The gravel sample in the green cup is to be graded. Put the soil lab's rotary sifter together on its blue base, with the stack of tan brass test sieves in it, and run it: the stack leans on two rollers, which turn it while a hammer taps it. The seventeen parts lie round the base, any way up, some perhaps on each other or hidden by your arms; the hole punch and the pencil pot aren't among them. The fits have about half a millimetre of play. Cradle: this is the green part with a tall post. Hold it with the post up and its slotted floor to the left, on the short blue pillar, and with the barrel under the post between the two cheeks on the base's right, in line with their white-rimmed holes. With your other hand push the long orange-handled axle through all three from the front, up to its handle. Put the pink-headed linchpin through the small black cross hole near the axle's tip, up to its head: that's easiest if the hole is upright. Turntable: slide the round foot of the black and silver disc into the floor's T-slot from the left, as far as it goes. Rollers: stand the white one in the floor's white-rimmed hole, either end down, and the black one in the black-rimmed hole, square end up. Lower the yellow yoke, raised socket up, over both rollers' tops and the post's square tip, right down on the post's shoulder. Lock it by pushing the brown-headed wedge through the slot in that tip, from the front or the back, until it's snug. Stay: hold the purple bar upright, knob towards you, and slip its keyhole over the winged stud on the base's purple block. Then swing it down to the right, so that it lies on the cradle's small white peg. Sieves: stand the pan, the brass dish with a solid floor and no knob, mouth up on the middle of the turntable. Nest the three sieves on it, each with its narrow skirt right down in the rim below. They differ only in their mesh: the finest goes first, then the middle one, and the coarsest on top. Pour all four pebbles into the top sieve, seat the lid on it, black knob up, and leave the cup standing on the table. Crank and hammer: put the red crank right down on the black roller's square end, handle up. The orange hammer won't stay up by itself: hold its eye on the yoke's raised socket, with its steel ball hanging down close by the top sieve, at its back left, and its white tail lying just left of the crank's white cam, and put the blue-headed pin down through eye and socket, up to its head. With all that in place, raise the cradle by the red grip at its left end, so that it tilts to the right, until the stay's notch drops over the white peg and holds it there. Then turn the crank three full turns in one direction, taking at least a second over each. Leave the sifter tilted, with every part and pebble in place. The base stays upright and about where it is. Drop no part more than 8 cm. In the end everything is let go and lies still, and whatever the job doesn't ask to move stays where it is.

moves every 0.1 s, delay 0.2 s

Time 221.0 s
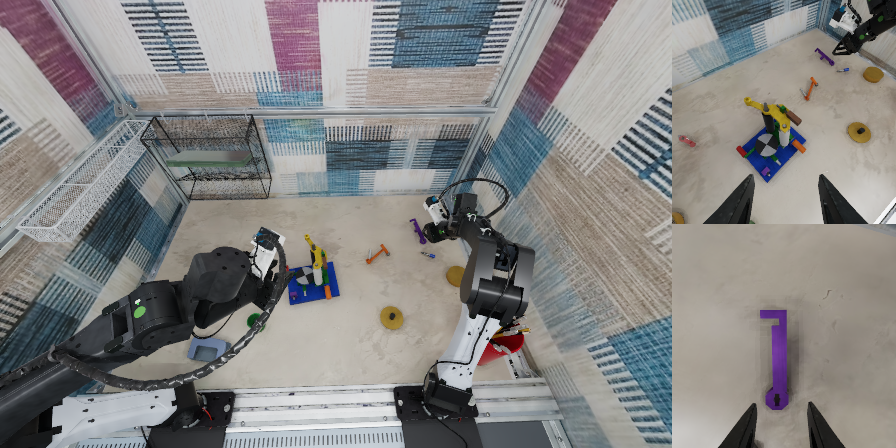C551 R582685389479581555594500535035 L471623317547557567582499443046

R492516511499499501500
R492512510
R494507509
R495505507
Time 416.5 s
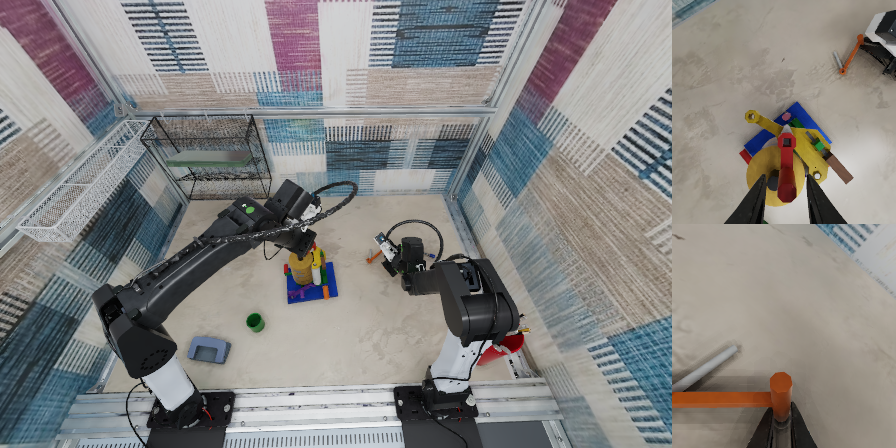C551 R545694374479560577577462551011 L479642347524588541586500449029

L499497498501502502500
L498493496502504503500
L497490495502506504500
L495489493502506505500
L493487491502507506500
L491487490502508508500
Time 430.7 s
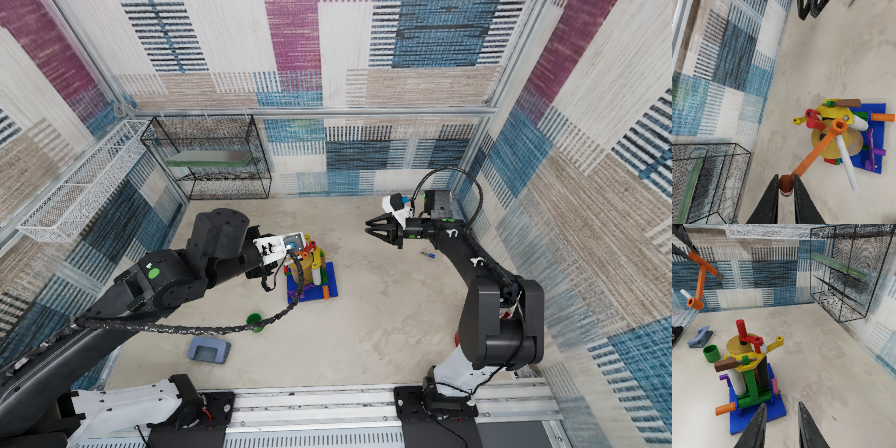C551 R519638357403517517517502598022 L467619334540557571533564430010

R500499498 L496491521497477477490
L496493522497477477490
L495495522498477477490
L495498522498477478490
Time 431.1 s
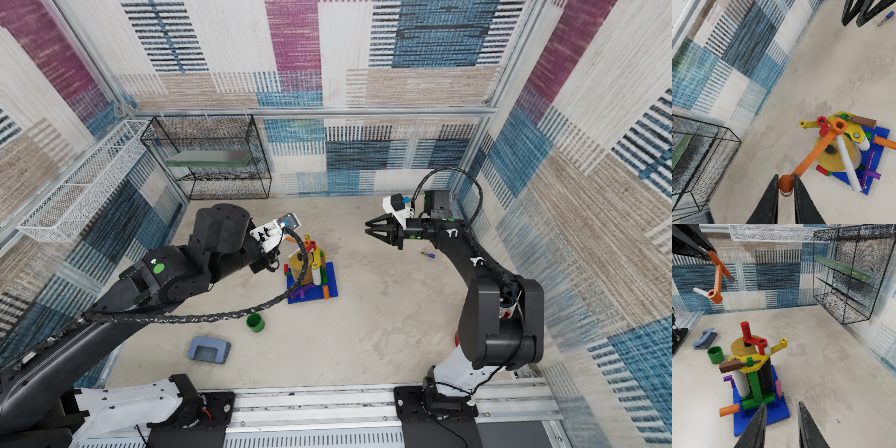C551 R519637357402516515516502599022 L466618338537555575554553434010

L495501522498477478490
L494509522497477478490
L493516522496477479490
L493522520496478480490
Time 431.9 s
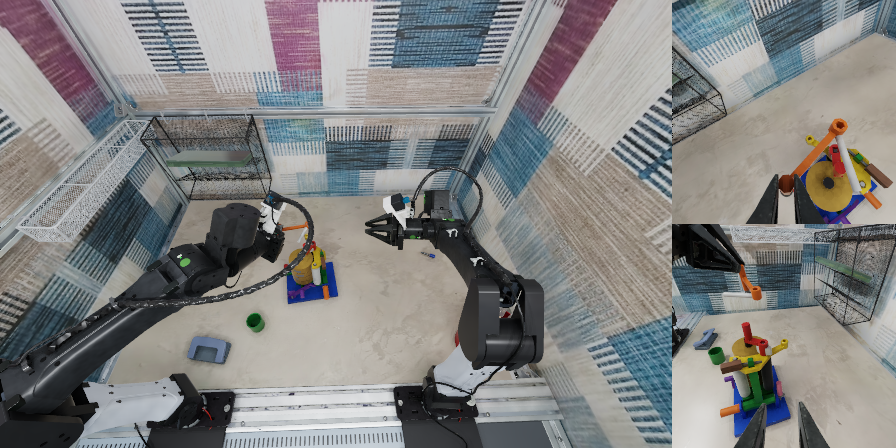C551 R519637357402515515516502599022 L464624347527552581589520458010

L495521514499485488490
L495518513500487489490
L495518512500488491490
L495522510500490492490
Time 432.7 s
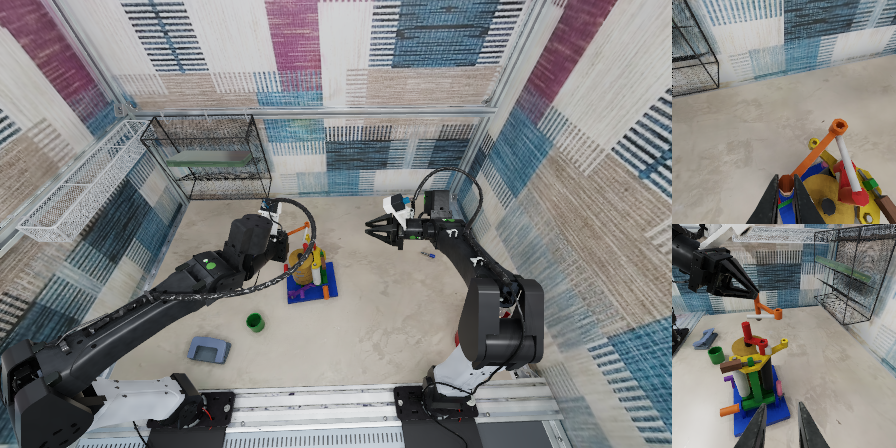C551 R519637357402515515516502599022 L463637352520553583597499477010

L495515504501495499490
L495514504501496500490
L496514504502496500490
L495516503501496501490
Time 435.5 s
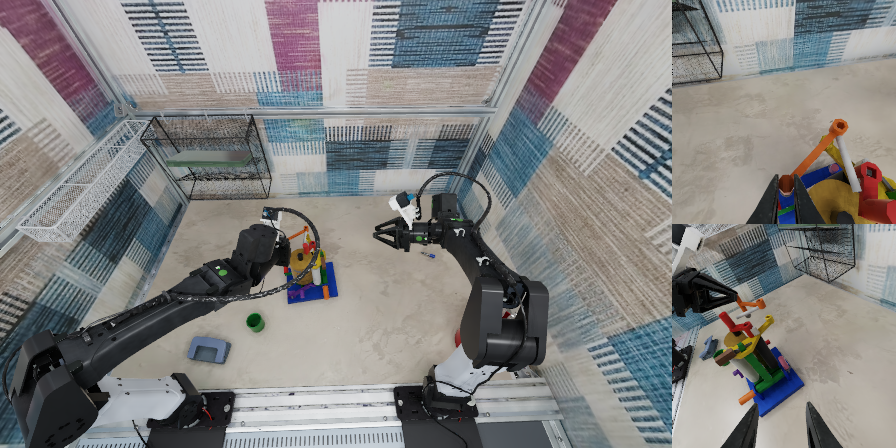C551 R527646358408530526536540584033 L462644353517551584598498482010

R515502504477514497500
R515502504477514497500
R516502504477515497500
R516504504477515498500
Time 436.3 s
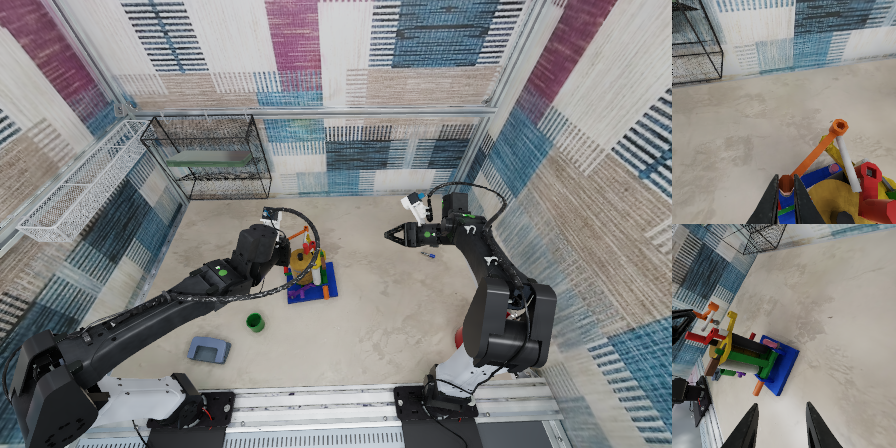C551 R537651360418547533558567546033 L462644353517551584598498482010

R517510506477518498500
R517511505477518498500
R518511506477518498500
R518510506478519498500
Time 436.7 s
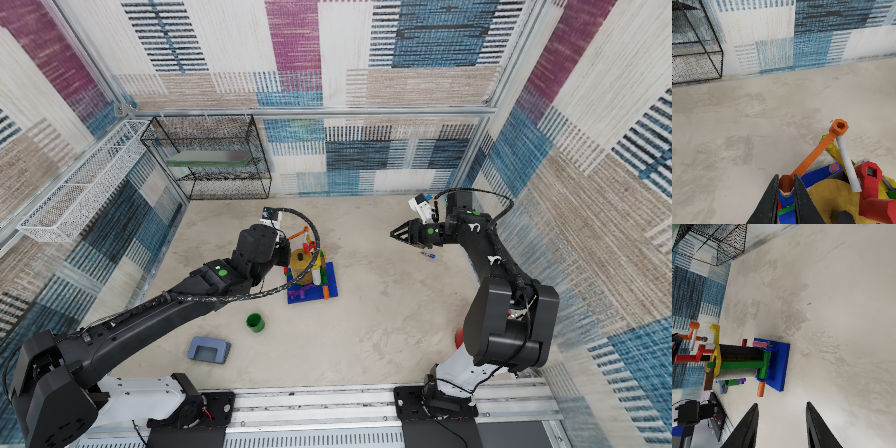C551 R543654361426558535566574517033 L462644353516551584598499482010

R518510506479519498500
R518510505479520498500
R519510506479520498500
R519510506479520497500
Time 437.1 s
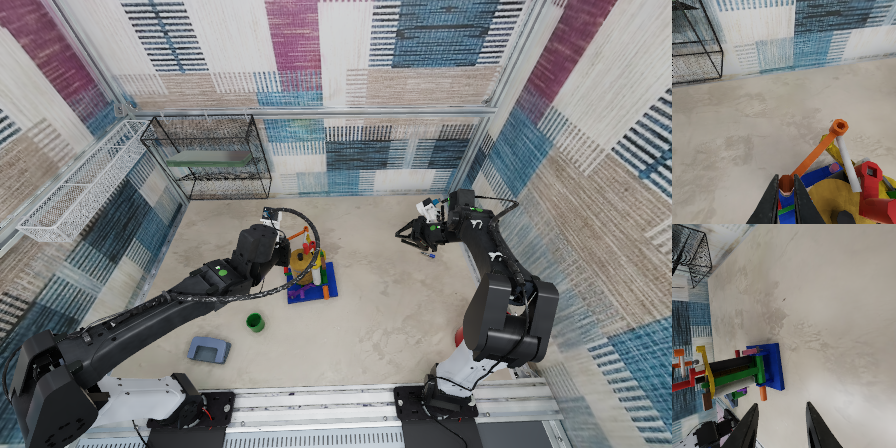C551 R548657362434566535568573489033 L462644353516551584598499482010

R519510506480521497500
R519510504480521497500
R519510504481521497500
R520510505481522497500
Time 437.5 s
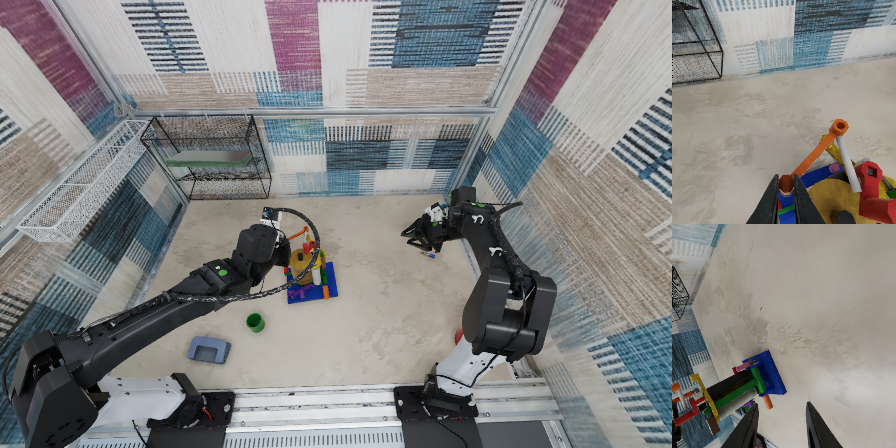C551 R552660363442574534565567465033 L462644353516551584598499482010

R520511505481522497500
R520511504481523496500
R520511504482523496500
R521511503482523496500
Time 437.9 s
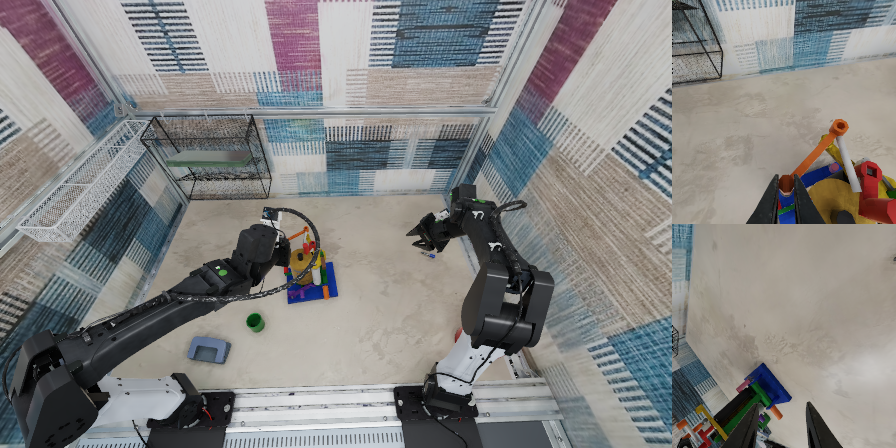C551 R558663364451581532556557440033 L462644353517551584598499482010

R521511503483523495500
R521511503483524495500
R521511502483524495500
R521511502483524494500
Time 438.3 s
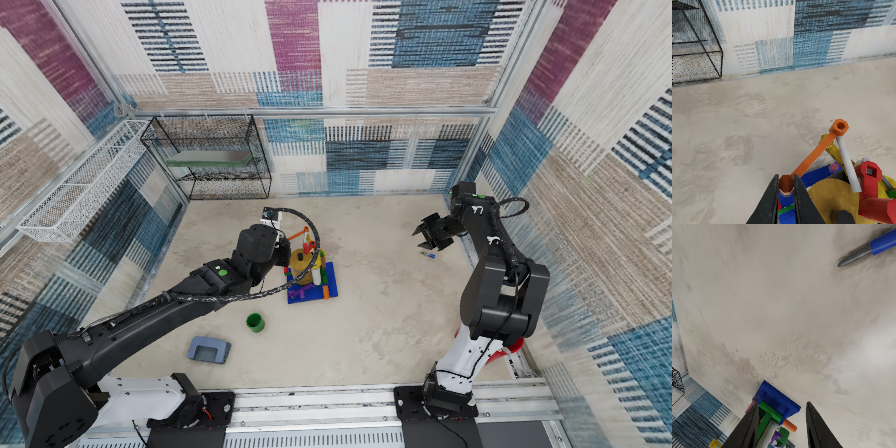C551 R564667365462588527541542419033 L462644353517551584598499482010

R521511502484524494500
R521512501484525493500
R521512500484525493500
R522512500485525493500
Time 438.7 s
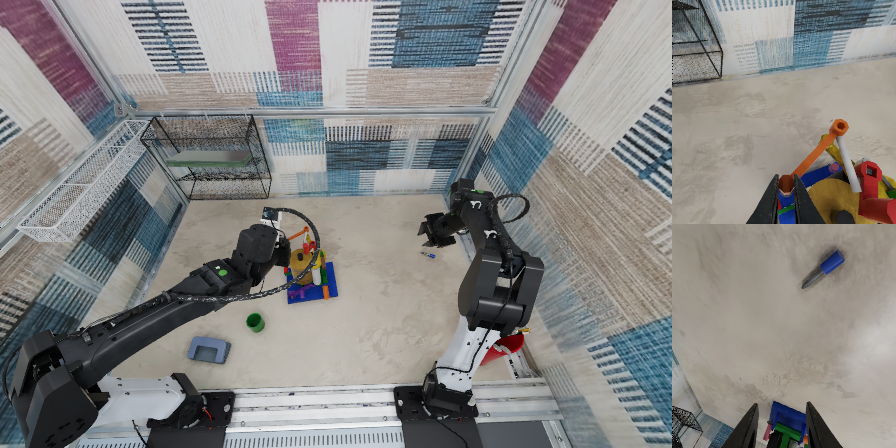C551 R569670367471593522522529407033 L462644353517551584598499482010

R522512500485525492500
R522512499485525492500
R522511499486525491500
R521511498487524491500
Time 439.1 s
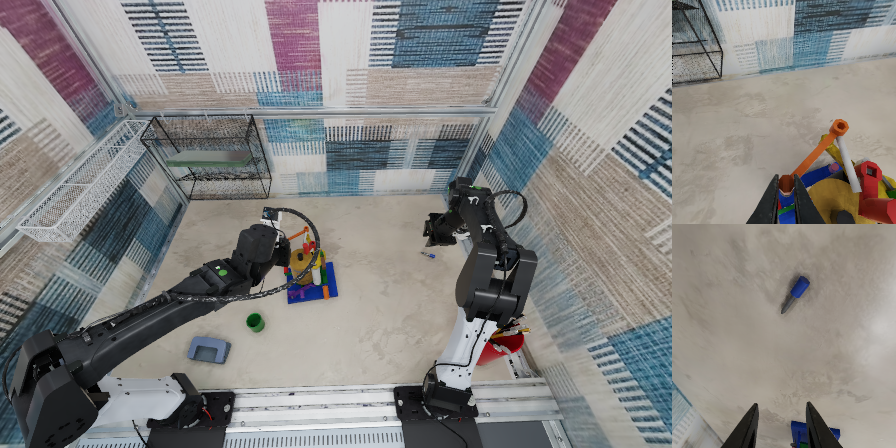C551 R574673368480597517502518402033 L462644353517551584598499482010

R520511497487523491500
R519510497488521491500
R517510497489519492500
R516510496490518492500
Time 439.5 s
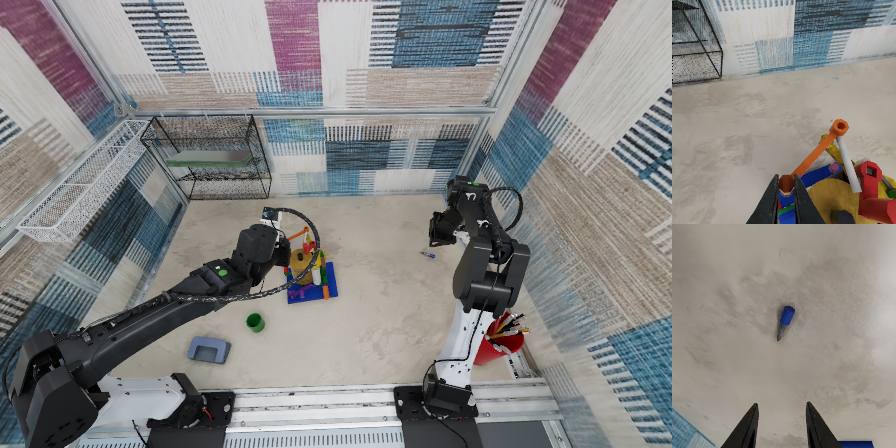C551 R579676370490599511480509402033 L462644353517551584598499482010

R515511497491516492500
R515512498491514492500
R512514497492510494500
R509515495493507495500
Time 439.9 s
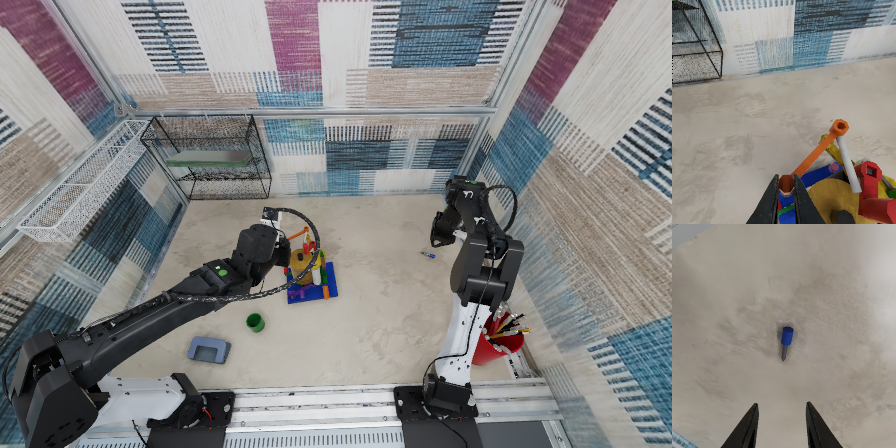C551 R583679371497600506464504407033 L462644353517551584598499482010

R506514493494505496500
R505513493495503497500
R505516494495502497500
R505516494495502497500
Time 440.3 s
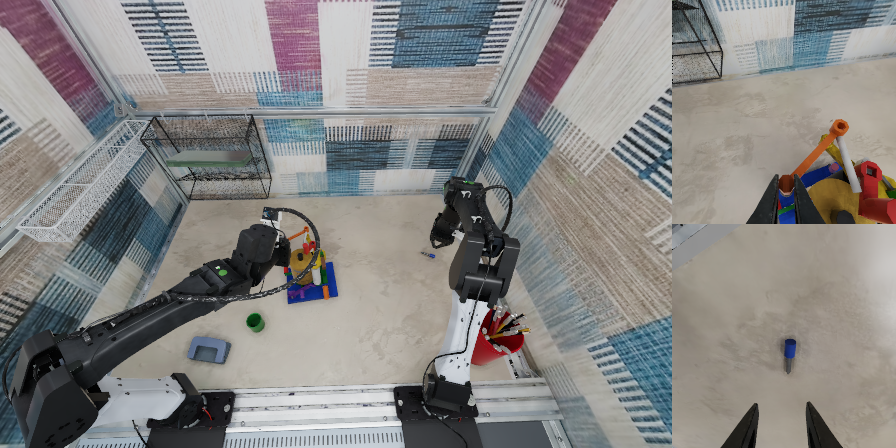C551 R585682371500600503457503410033 L462644353517551584598499482010

R505516495495502497500
R505515495495501497500
R504513495495501498500
R504510494495500498500
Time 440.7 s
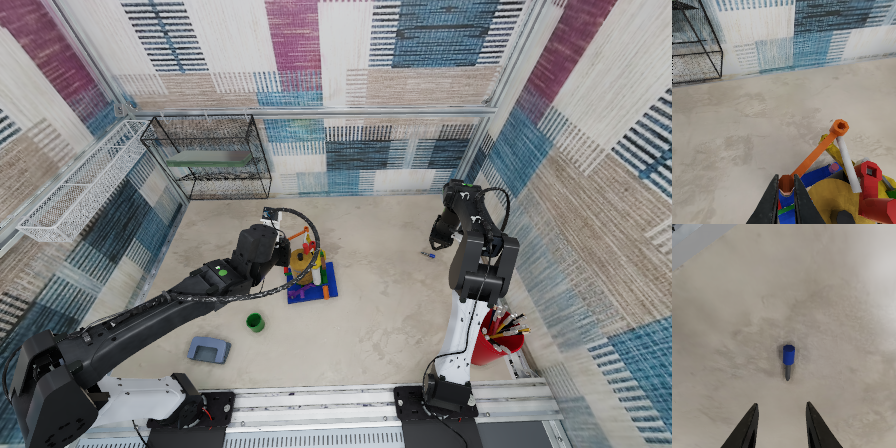C551 R585684371501600502455502410033 L462644353517551584598499482010

R504509494495500498500
R504508494495500498500
R504508494495500498500
R503507495496500498500
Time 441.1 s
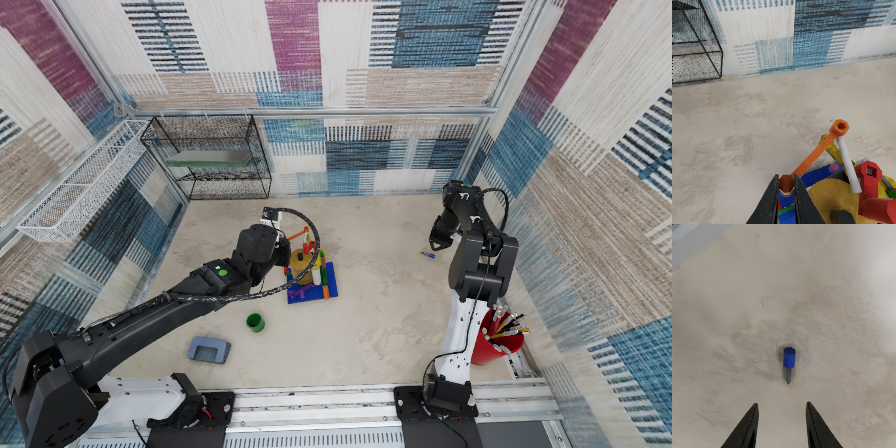C551 R585685371501600502455502411033 L462644353517551584598499482010

R502503495497500499500
R501499496
R500498497
R500498498
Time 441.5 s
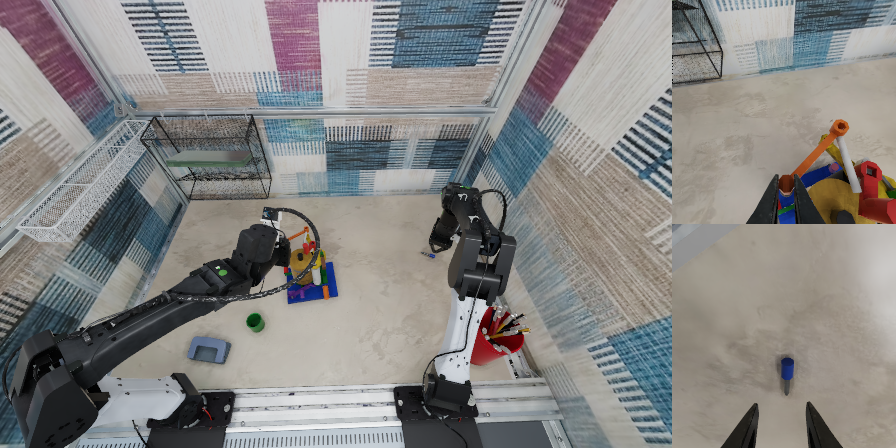C551 R586687370502600499455500411033 L462644353517551584598499482010

R499498500
hold
R500499502
R500499502
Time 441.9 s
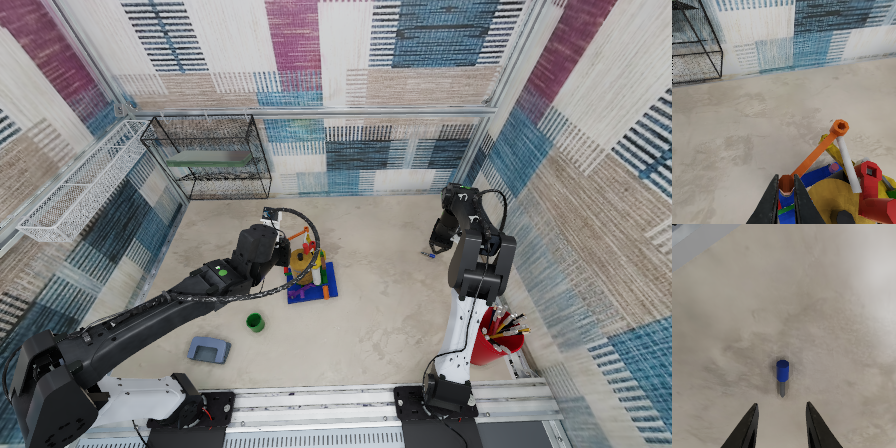C551 R586687369502600497455499411033 L462644353517551584598499482010

R500499502
R500499502
R500499502
R500499502
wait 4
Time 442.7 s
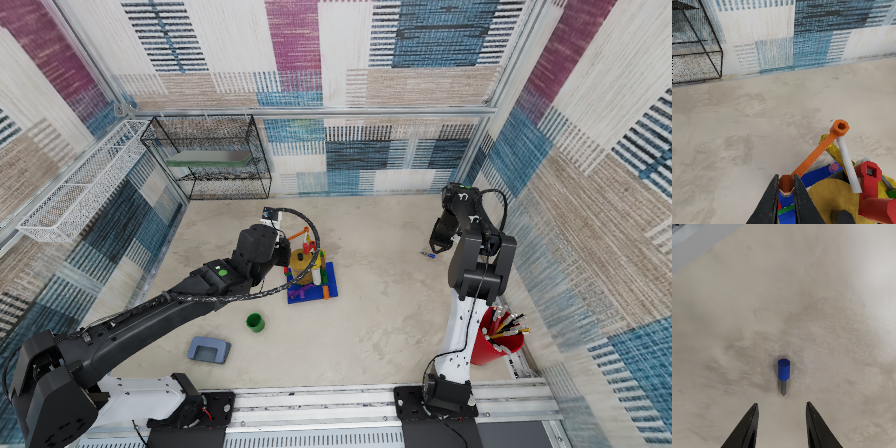C551 R586687369502600498455499411033 L462644353517551584598499482010

R500508501
R501515501501500499500
R502522500
R501525498
R502521499
R502517500
R502516500
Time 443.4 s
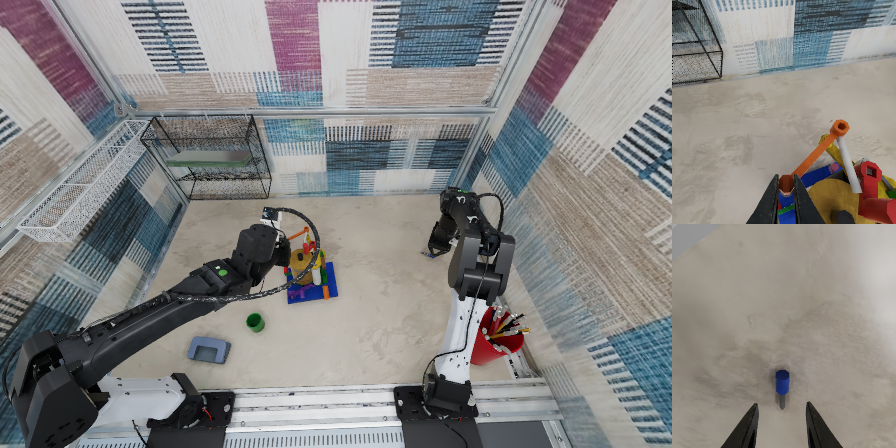C551 R586692369502600498455500411033 L462644353517551584598499482010

R502516499
R502516498
R501517496
R501517495498501500500
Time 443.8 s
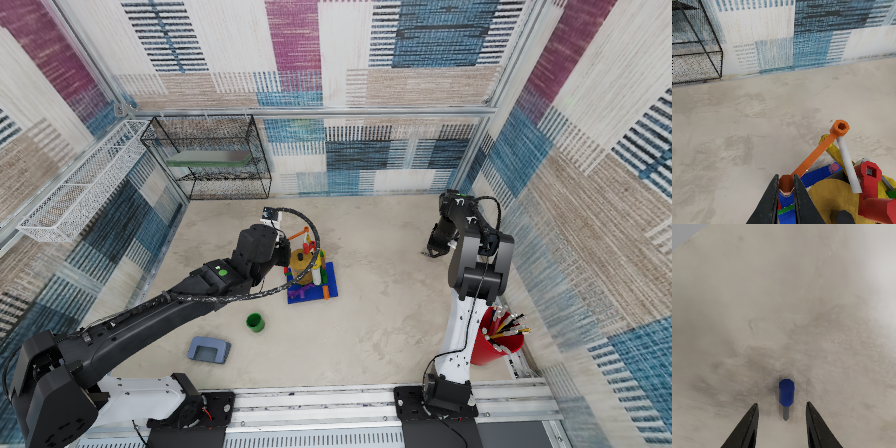C551 R586695370503600500455501411033 L462644353517551584598499482010

R501514496
R501511497
R500508496
R500507496
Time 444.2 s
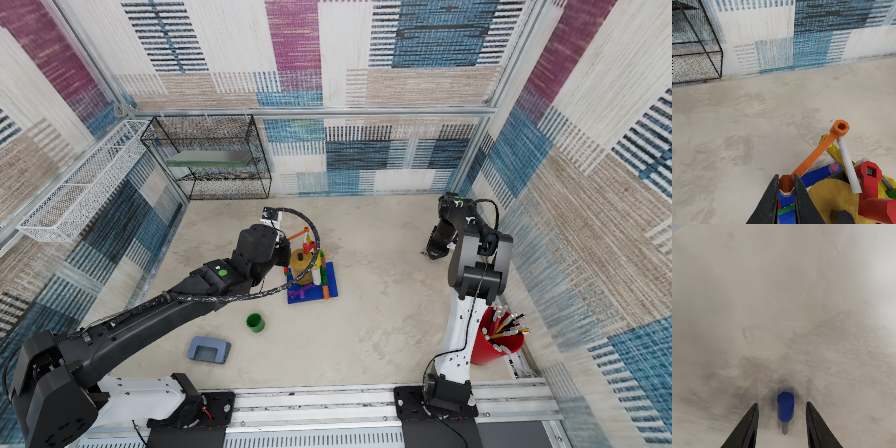C551 R587697369503600499455500411033 L462644353517551584598499482010

R500507496
R500507496
R500506496
R500504498
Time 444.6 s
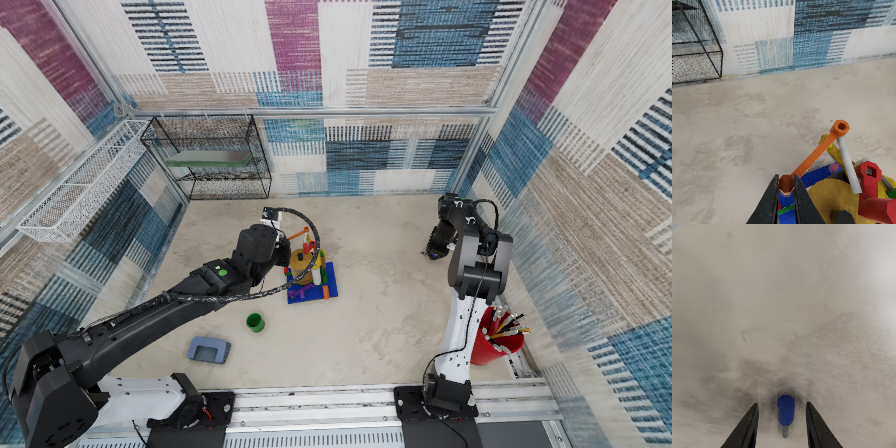C551 R587698369503600499455500411033 L462644353517551584598499482010

R501502499
hold
hold
R500500499500500500467
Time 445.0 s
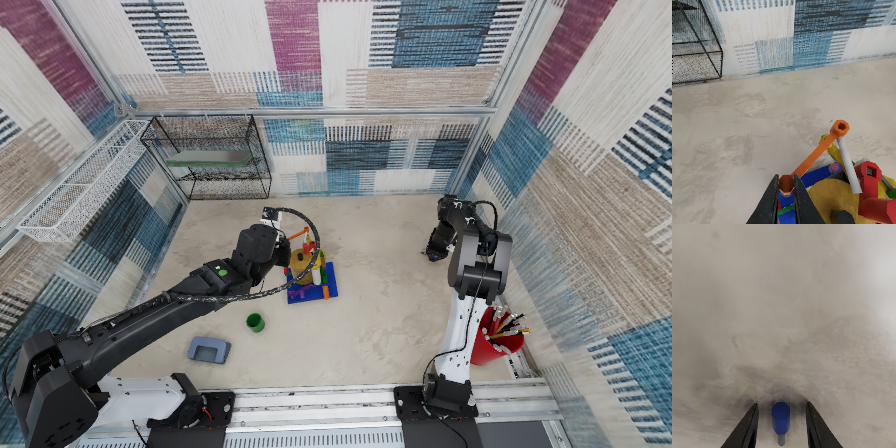C551 R587699369503600498454500411033 L462644353517551584598499482010

R500500499500499500467
R500500500500500500486
R500500499500499500490
R500500499500499500490
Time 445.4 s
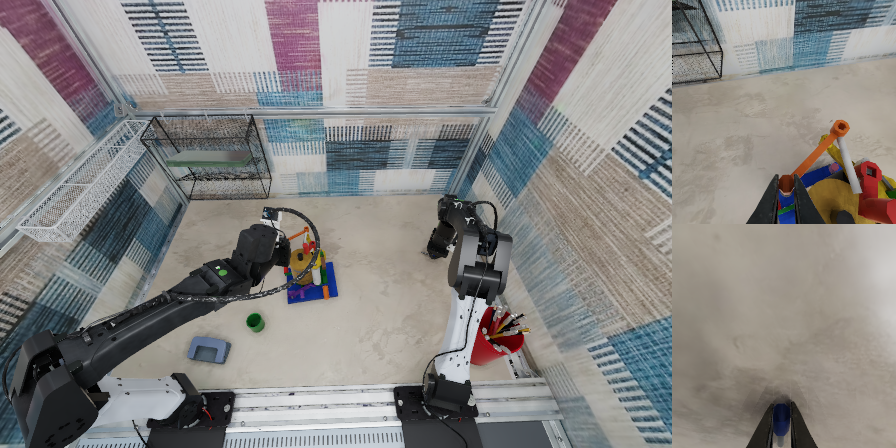C551 R587699369503600498454500411011 L462644353517551584598499482010

R500500499500499500490
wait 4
R499484500
R497468501501497501490
R492462502504493502490
R487457506508490502490
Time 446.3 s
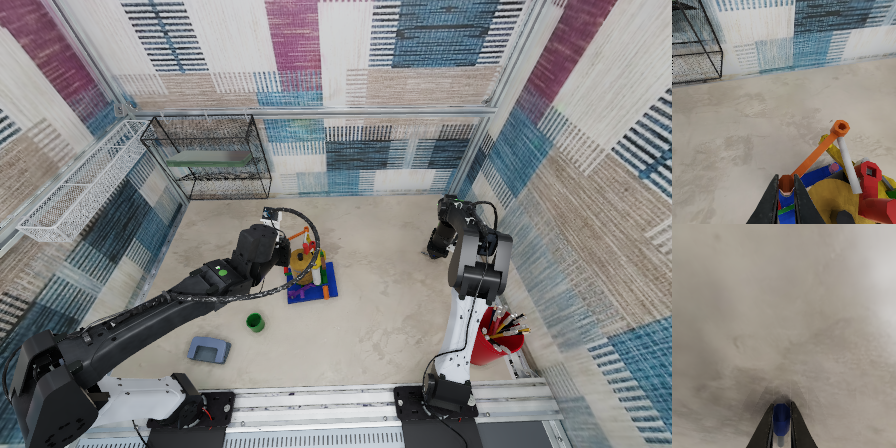C551 R587698368503600497455499411011 L462644353517551584598499482010

R479457507512486504490
R473459506515482505490
R466462506517479506490
R461464510519476507490
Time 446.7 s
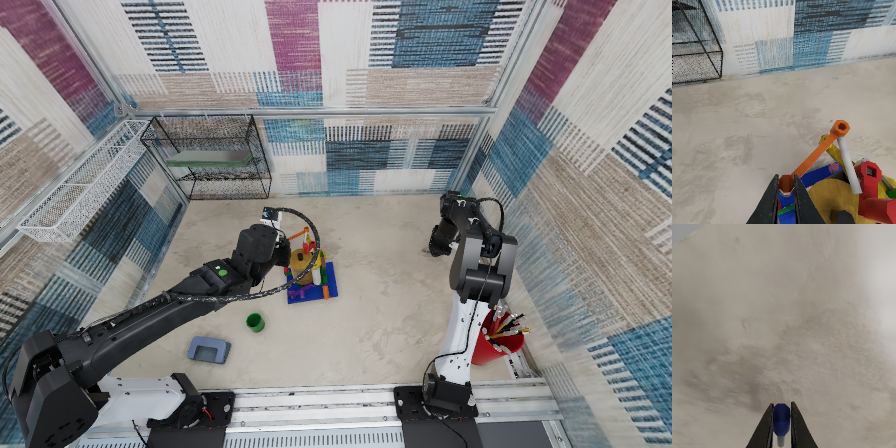C551 R585692367501600501461501408011 L462644353517551584598499482010

R459463514521474507490
R460462515522474507490
R461461515523474506490
R460461515523474506490
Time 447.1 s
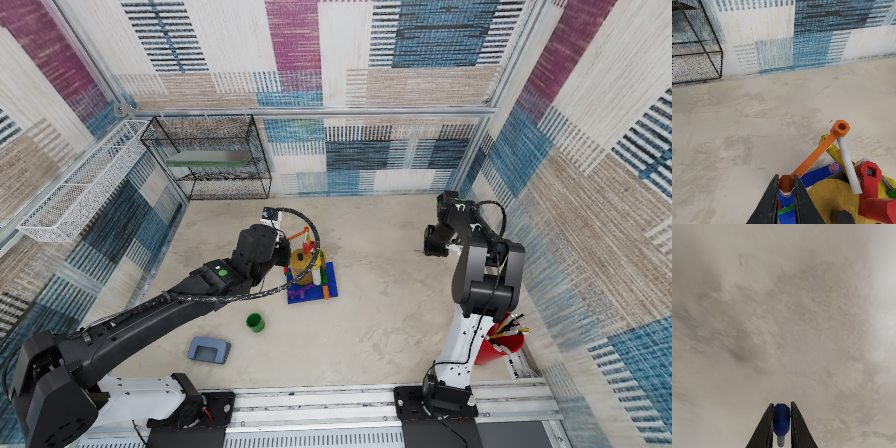C551 R576686365494599511481510402011 L462644353517551584598499482010

R460460514524473505490
R460461514524473505490
R460460514525473505490
R460459514525473505490
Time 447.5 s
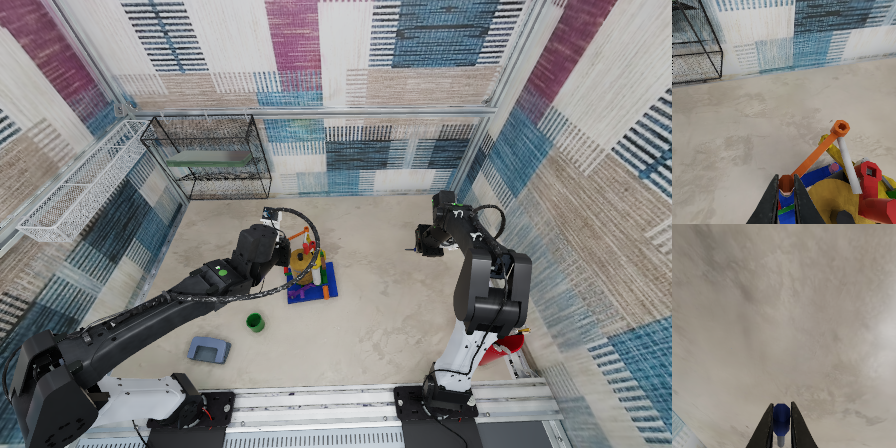C551 R565680365485596525506526404011 L462644353517551584598499482010

R460459514526473504490
R459458513526473504490
R459458513526473504490
R459457513527474504490
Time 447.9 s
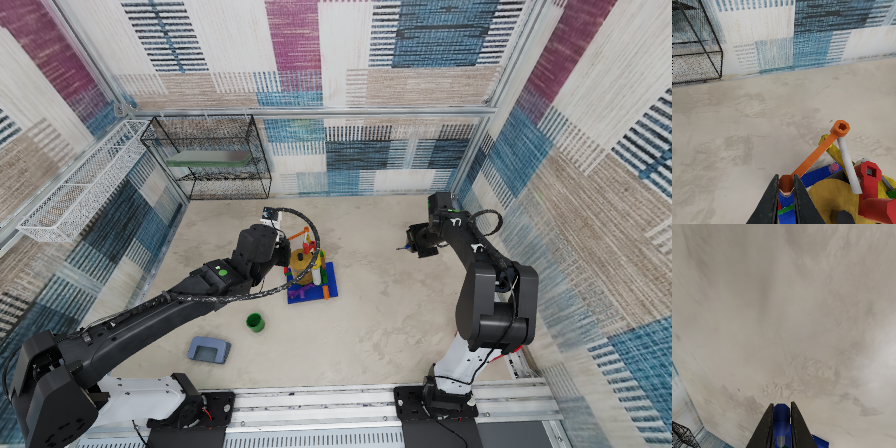C551 R556675365475590535527541413011 L462644353517551584598499482010

R459456512527474504490
R459456511528474503490
R459454511529473503490
R459454510529473503490
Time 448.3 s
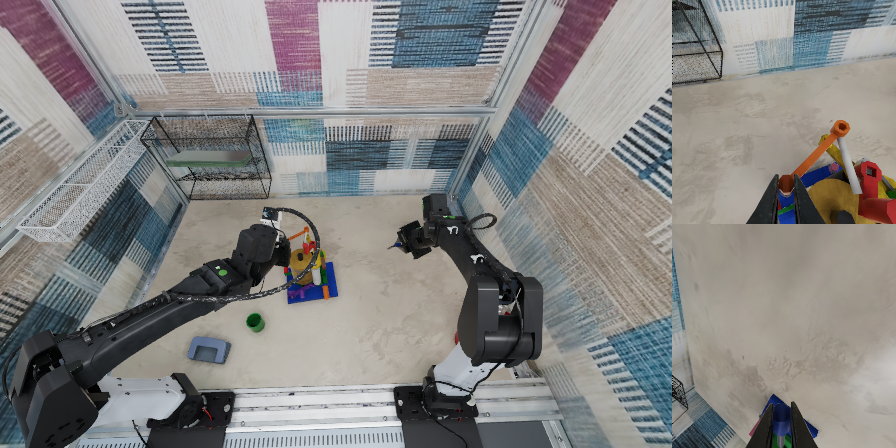C551 R548671365466584542542553426011 L462644353517551584598499482010

R459453509529473503490
R459453509530474503490
R459452508530474503490
R459452507531474504490
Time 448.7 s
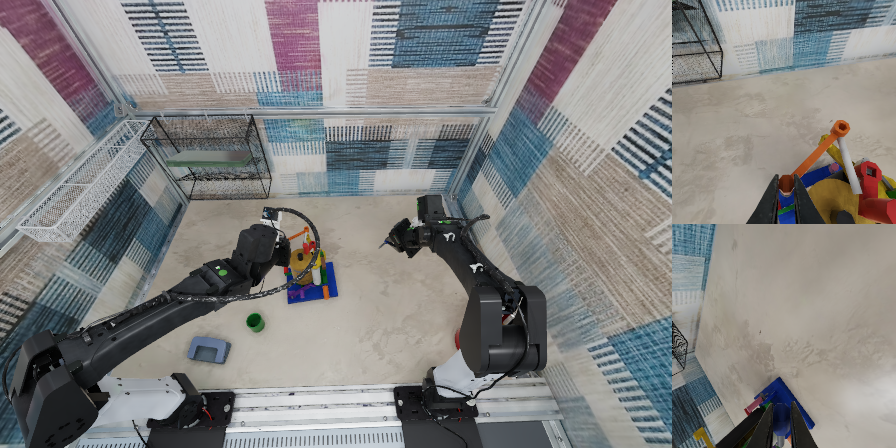C551 R538665366454575547557566451011 L462644353517551584598499482010

R459450506531474504490
R459450505532474504490
R458449504533474503490
R458448503533475503490
